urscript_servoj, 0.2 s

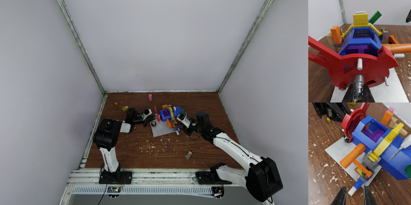R joints 22 67 41 -14 -22 -26, 288 -114 162, 50 62 -60, 82 -56 11, 27. L joints -13 109 46 40 56 24, 381 69 111, 30 -93 -22, -95 -29 -8, 15. Camera -130 49 910, 64 2 -77, 0 -100 -2
servoj([0.3924, 1.1702, 0.7206, -0.2427, -0.3830, -0.4520]) # right
rq_move(183) # right
servoj([-0.2345, 1.9084, 0.7983, 0.7030, 0.9706, 0.4135]) # left
rq_move(215) # left

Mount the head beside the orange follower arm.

rq_move(185) # right
servoj([-0.2345, 1.9093, 0.8007, 0.7154, 0.9795, 0.4074]) # left
rq_move(255) # left
